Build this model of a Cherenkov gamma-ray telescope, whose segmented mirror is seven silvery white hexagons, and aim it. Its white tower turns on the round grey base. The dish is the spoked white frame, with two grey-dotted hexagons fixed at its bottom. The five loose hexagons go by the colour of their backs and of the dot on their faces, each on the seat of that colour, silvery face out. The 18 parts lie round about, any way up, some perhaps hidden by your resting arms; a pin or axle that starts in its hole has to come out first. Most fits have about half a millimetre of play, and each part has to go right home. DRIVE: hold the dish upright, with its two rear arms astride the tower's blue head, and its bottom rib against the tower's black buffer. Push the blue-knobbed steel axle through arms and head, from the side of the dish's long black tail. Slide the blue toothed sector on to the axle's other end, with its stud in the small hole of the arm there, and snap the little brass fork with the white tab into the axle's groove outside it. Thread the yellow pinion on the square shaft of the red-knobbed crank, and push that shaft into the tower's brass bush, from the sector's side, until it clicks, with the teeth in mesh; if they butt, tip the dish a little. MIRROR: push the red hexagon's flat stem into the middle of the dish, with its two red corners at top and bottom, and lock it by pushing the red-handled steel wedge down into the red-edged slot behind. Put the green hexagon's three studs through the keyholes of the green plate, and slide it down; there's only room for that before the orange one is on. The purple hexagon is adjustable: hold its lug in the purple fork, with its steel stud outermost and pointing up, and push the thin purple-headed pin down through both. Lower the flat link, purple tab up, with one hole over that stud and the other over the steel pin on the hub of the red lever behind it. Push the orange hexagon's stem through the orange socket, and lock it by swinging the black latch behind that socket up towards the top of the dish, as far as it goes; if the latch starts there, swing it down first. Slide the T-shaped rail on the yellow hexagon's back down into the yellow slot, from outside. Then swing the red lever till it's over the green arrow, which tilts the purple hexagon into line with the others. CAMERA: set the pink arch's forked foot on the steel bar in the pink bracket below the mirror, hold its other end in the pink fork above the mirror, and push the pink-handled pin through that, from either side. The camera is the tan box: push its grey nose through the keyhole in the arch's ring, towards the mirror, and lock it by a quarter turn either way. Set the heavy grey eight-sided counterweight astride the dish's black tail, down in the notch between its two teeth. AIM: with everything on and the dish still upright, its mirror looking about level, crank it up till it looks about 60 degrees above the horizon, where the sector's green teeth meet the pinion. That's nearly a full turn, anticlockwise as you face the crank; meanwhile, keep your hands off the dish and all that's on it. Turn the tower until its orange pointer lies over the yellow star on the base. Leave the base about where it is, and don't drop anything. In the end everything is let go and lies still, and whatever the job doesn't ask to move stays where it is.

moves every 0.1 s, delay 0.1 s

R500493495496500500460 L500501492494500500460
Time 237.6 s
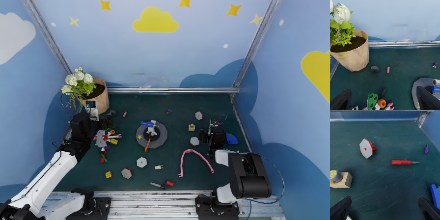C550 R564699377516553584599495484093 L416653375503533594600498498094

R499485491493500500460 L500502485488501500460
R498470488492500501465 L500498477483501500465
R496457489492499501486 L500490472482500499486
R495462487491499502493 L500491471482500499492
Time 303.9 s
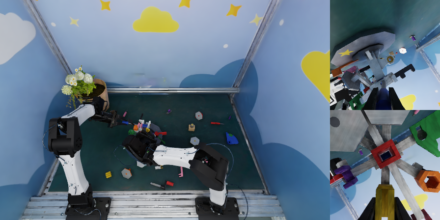C550 R471676365502536593416450521022 L439690387583555509519457588017

R500496502503502500490 L498512499498500504490
R500495502503503500490 L498511499499500504490
R501495502503503500490 L498508500500500504490
R501495503503503501490 L497506500500500504490
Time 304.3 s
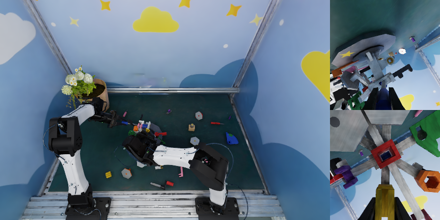C550 R471677365502536593415451521022 L438692387583555508518459589017

R502494503503502501490 L497505500500500503490
R501494502502502501490 L498504500
R500494502 L499503500
R500495501
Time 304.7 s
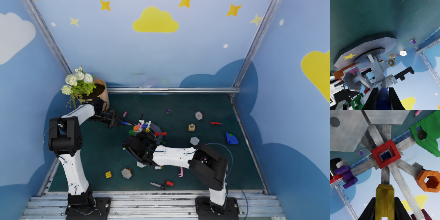C550 R471676365503535594415451521022 L437693387582557509519459589017

R500496501
R500497500
hold
hold
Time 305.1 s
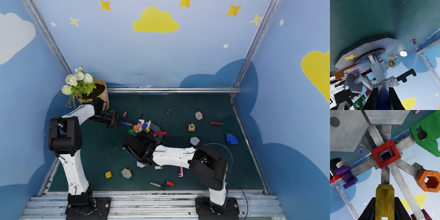C550 R471676366503534594416450521022 L437693387581558508520459589017

hold
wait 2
L503495498500502496490
L505490496500504492490
L505490496500504492490
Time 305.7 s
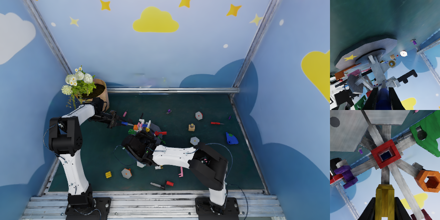C550 R471675366504534594416450521022 L437694387582557508520459589017

L505489498500503493490
L504488499500501495490
L503489500500500496490
L503490500500500496490
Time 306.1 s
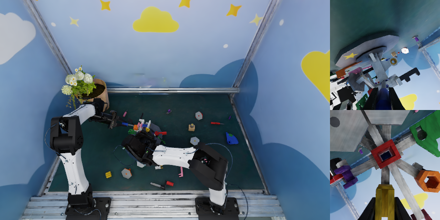C550 R471675366504534594416450521022 L438693386584555505522459588017

L503490500500500496490
L502491500500500497490
L501493500
L500496500
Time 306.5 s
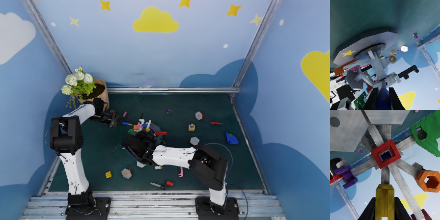C550 R471675366504534594416450521022 L439692386585552505521458589017

L500497500
L500498500
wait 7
L499497501
L498496502502500500490
L498496502
L498496501
L498496501
L498496501
L499496501
L499496501
L499497501
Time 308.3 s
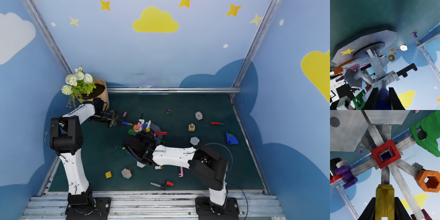C550 R471675366503534594416450521022 L439691386585552505520458588017

L499497500
L499498500
L500498500
hold
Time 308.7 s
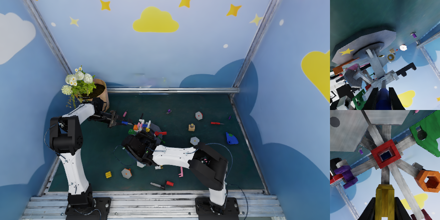C550 R471675366503534594416450521022 L438691386585552506520457588017

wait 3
L502500499
L504500499
L504500499
L504501499
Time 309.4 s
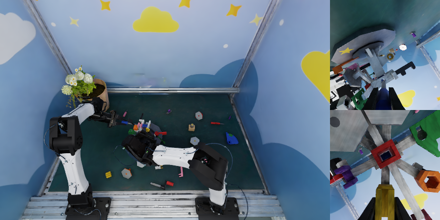C550 R471675366503534594416450521022 L438690386585552506520457588017

L502503499
L502504500
L502504500
L502504500
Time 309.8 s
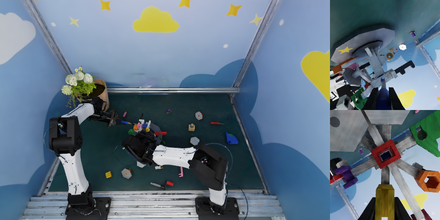C550 R471675366503534594416450521022 L438689386585552506520456588017

L502504499
L502504499
L502504498
L502502499
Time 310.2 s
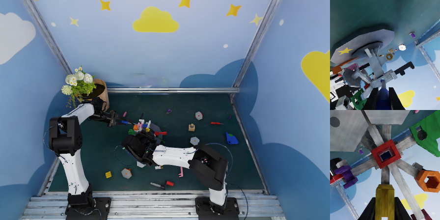C550 R471675366503534594416450521022 L438690386585552507519457588017

L501501499
L501501499
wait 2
L500501498
L499501498
L499501498
hold
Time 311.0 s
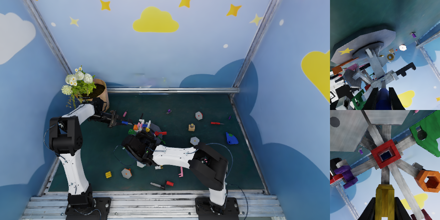C550 R471675366503534594416450521022 L439690386585552506519457588017

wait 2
L502499499501500500490
L505500499
L507499500
L508497501
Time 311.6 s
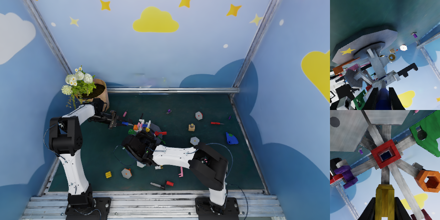C550 R471675366503534594416450521022 L439691385585552506520458588017

L508496502503500499490
L509496501
L510496502510500498490
L511496503518500496490
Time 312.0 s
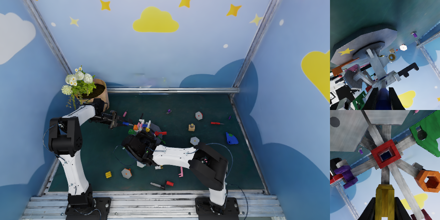C550 R471675366503534594416450521022 L440691385585552507519456588017

L512496502516501496490
L513497502511502496490
L513500495492502499490
L511503487476502503490
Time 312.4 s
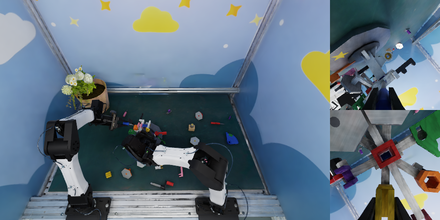C550 R471675366503535594416451521022 L442690385587548514517444581017

L509503492472501505490
R500502501 L508504498471501504490
R500502501 L509504499481501502490
R500502501 L510503500490500500490
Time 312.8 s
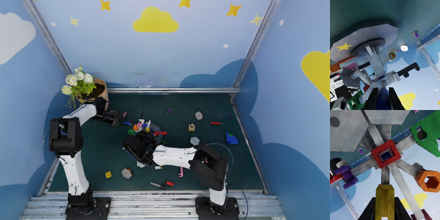C550 R471675365503534594416450521022 L442690385584554504520462590017

R500502501 L511503499503500497490
R500502501 L512503499511501496490
L511502500511501496490
L509499501508502498490
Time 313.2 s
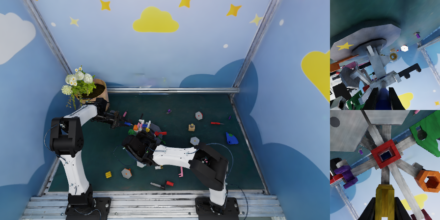C550 R471675365503535594416451521022 L443691384585553505519461590017

L509500501504502499490
L509500501502502499490
L509500501
L508499501
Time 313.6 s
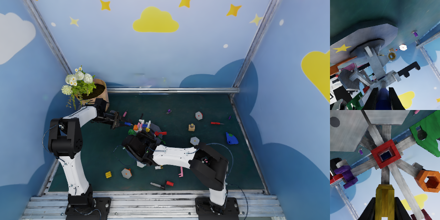C550 R471675366503535594416450521022 L443691384585552507518457589017

L507499500
L506500500
L506500500
L505500499
L505500499
L505500499
L505500499
L505500499
